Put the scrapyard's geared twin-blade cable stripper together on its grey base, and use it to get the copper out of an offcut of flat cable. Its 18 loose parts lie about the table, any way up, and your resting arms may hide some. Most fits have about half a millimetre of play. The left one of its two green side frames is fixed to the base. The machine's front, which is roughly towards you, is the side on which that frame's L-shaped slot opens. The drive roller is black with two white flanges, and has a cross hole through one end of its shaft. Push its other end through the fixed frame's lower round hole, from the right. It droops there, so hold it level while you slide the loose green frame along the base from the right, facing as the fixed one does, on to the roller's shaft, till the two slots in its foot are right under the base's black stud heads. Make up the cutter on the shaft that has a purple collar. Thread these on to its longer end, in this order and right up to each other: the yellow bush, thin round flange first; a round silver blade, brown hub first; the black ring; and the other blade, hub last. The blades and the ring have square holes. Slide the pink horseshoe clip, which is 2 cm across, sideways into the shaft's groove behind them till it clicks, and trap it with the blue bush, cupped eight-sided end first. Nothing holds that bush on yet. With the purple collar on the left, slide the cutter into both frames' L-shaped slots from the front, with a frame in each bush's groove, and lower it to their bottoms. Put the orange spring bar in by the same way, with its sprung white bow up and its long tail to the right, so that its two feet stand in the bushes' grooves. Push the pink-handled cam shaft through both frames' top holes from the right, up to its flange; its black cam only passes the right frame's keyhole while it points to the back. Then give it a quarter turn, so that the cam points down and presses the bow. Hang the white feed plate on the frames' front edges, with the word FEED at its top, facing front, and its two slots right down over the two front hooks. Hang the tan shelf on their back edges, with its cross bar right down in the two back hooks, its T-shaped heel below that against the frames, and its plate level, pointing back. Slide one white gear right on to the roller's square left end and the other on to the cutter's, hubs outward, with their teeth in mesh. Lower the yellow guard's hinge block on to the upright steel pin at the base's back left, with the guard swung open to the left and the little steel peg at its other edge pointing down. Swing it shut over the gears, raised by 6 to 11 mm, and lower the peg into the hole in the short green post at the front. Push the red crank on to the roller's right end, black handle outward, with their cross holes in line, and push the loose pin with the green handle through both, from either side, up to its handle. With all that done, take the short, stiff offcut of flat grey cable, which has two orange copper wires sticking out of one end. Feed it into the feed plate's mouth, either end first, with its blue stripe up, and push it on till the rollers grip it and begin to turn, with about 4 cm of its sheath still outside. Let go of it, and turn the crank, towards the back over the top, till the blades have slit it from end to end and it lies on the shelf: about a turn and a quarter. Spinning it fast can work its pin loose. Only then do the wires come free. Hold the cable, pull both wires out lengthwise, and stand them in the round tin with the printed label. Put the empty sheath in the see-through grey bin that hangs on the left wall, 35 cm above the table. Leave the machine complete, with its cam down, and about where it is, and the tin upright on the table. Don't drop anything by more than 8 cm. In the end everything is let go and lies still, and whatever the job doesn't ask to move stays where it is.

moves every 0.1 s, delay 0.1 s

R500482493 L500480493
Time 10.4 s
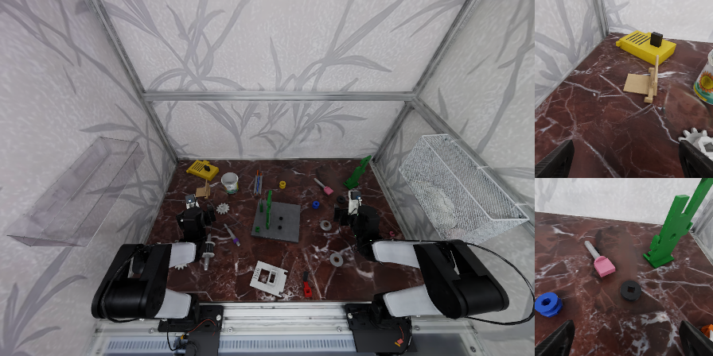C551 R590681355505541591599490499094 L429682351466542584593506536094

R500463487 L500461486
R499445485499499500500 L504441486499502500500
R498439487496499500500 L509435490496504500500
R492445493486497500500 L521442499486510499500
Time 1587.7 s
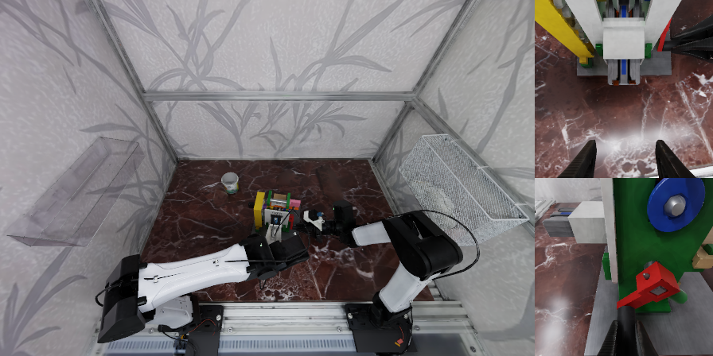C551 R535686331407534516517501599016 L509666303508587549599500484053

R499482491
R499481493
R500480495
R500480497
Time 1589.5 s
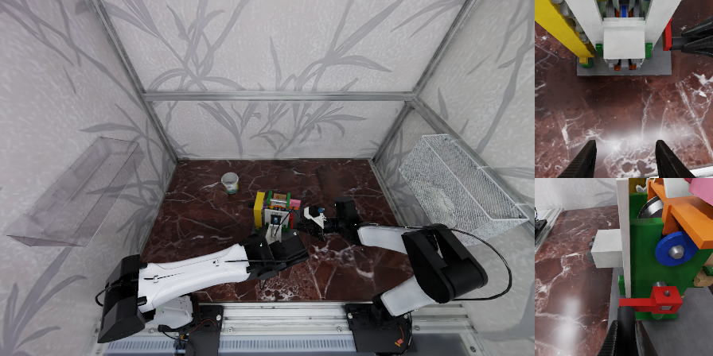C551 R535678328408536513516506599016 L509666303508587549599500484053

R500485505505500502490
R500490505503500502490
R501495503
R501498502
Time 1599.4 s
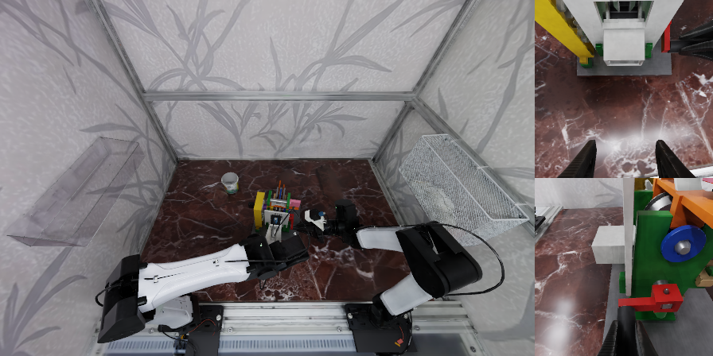C551 R535680328407533514515501599016 L509666303508587549599500484053

R501499502
R500499502
R500498502
R500498502
R500498502
R500498502
R500498502
R500498502
R500498502
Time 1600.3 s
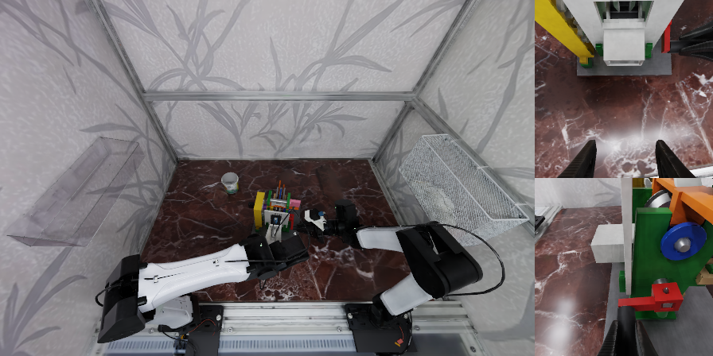C551 R535680328407534514515502599016 L509666303508587549599500484053

R500498502
R500493502
R501488503
R501484505
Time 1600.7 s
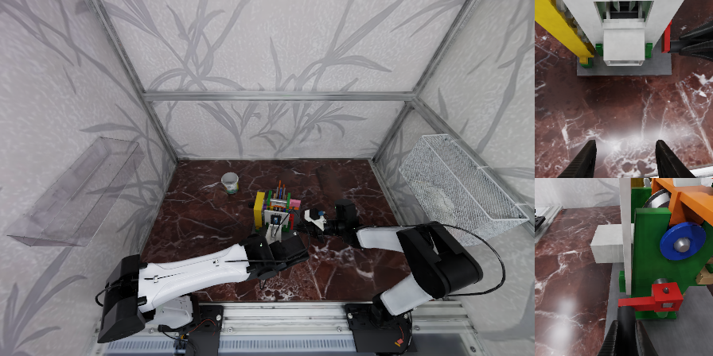C551 R535679328407534514516503599016 L509666303508587549599500484053

R501483506
R502484509
R502483511
R502484514
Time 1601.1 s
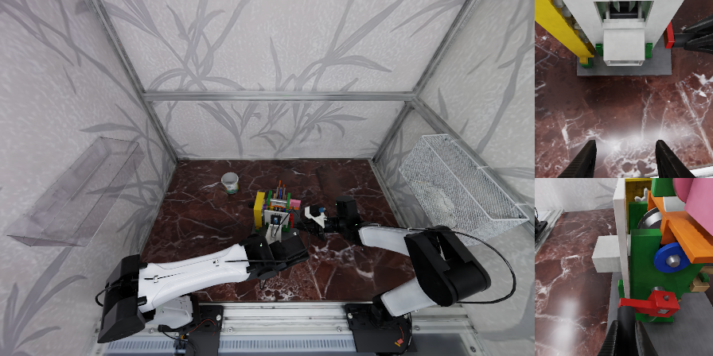C551 R535676329407535513515505599016 L509666303508587549599500484053

R503484516504500501490
R504485518504501501490
R505485521506501501490
R505489523506501501490
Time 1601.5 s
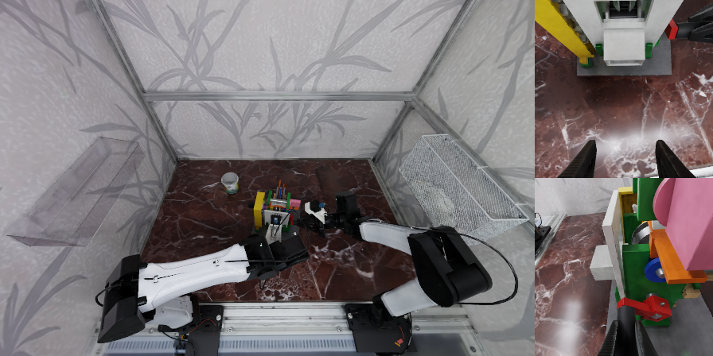C551 R535672331407534511514507599016 L509666303508587549599500484053

R505492523506501500490
R504498519504501500490
R504502515
R504503514
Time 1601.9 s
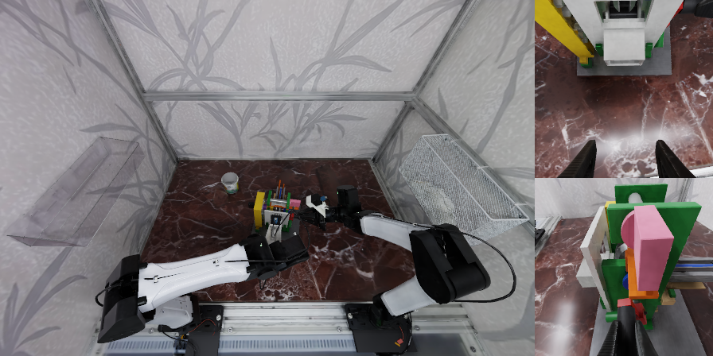C551 R535669336407533513515504599016 L509666303508587549599500484053

R504504515
R503505514
R503505510
R503505507
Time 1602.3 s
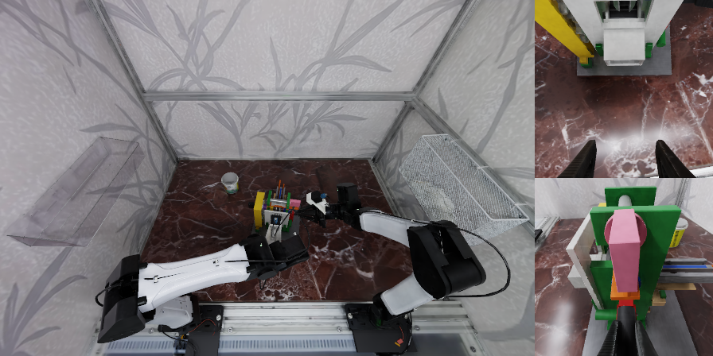C551 R536669339407533514515503599016 L509666303508587549599500484053

R502505505
R502505505
R502505505
R502505505
R502505505
R502505505
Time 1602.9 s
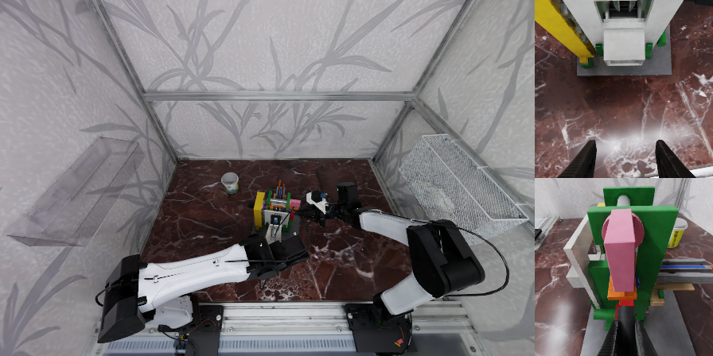C551 R536669339407533513515503599016 L509666303508587549599500484053

R502505504
R501505502
R501504501
R501504500
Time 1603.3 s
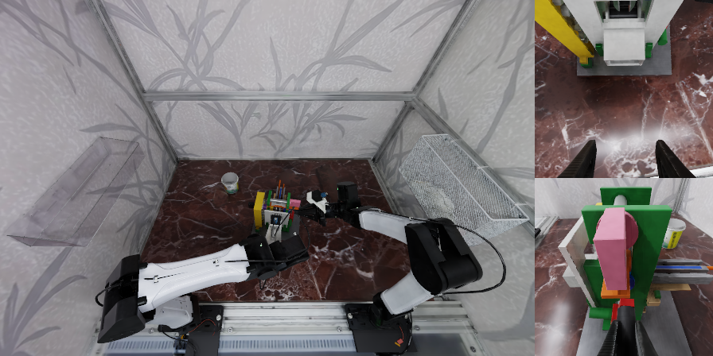C551 R536669340406533514515501599016 L509666303508587549599500484053

R501504500
R501504500
R501504500
R501504500
R501504500
R501504500
R501504500
R501504500
R501504500
R501504499
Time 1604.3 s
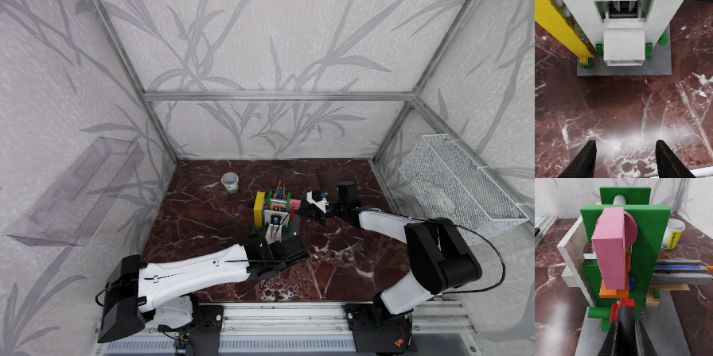C551 R536669340406532514515501599016 L509666303508587549599500484053

R501504499
R501504499
R500502499499501499523
R500500500499501500523
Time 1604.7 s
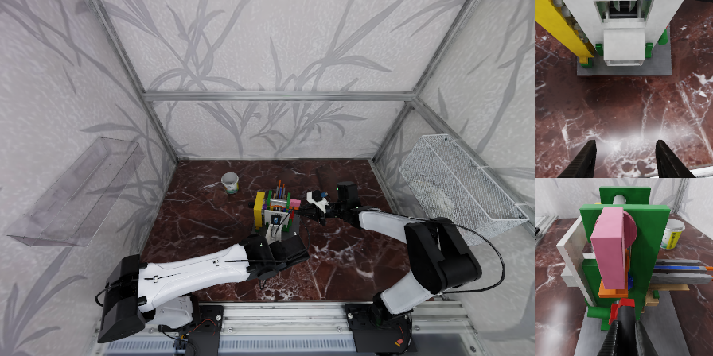C551 R536670341407533514515501599029 L509666303508587549599500484053

R500500499499500500517
R500497499
R499497498
R499496499
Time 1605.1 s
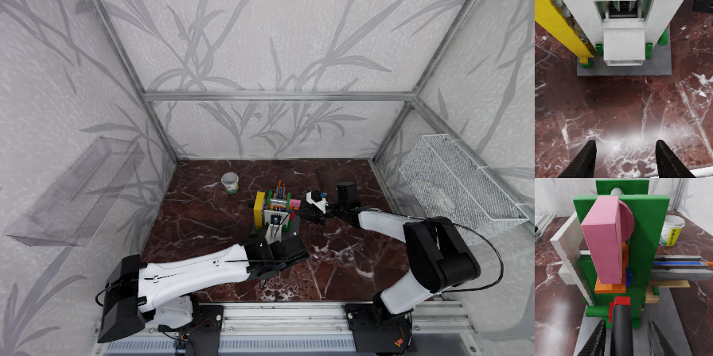C551 R536671340407534514516502599038 L509666303508587549599500484053

R499495499
R499495499
R499495499
R499495499
R499494499
R499495499
R499495499
R499494499
R499494499
R510492497 L493499504491501499469
R522489496 L487498507481501497469
R533485497499503501500 L483491508472502492483
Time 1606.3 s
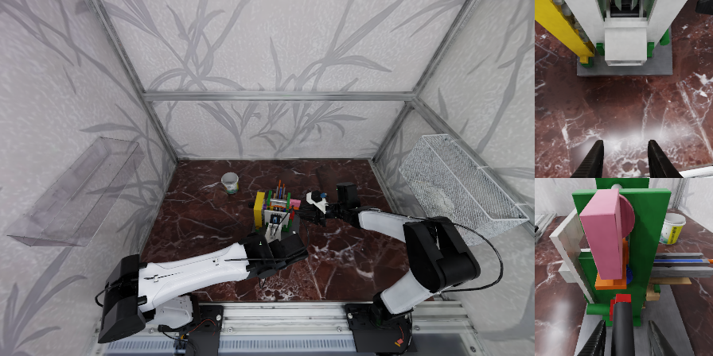C551 R539672341408535515517503598038 L507666305507589544599499486024

R536478497498504501500 L485482504466505486500
R536471504494511503500 L489473497466509479500
R535470511490517505500 L492467492466510473500
R525474520483520509500 L494458489471511468500
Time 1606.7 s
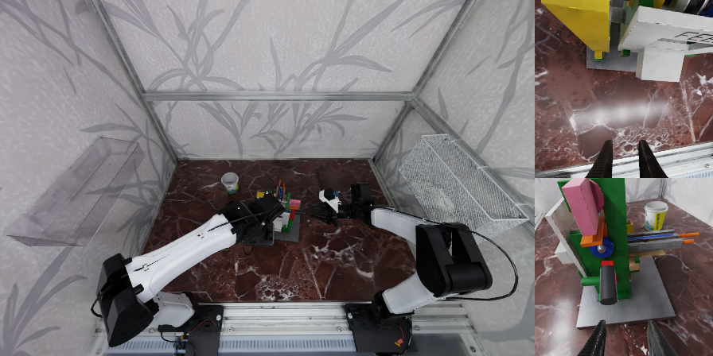C551 R552669343410537524530510595038 L499660312521596516598479494023

R514479526478521513500 L497450489475511463500
R498485532475518517500 L498441492482510459500
R489489538474516520500 L498434494488508456500
R482491539473513522500 L497429497494506455500
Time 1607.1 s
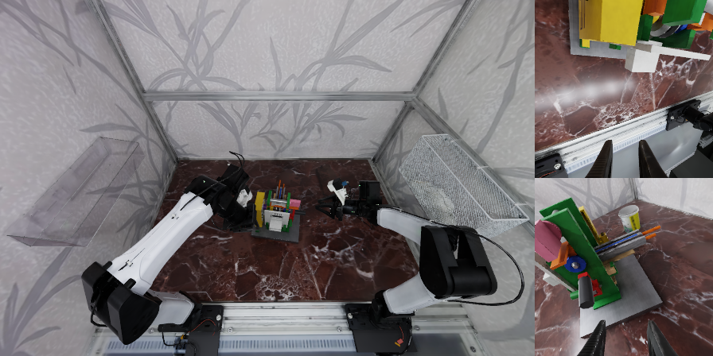C551 R555670351412533533545543578038 L492644315557582499582443503023

R477487538474511523500 L496425498499505455500
R473482534475509524500 L497429498503504460500
R472481532476508525500 L498436497506503464500
R472482527475506525500 L504455494504504474500
